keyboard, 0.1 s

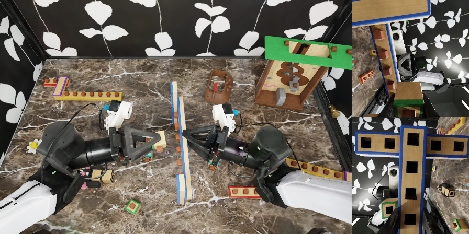R 26 504 255, -95 -2 32, 0 100 5, 31. L -51 465 227, 98 1 21, 4 -99 -16, 31. Camera 712, -1 85 53, 100 1 0

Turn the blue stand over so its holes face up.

R> s3 q1 x31 L> a1 s1 x31
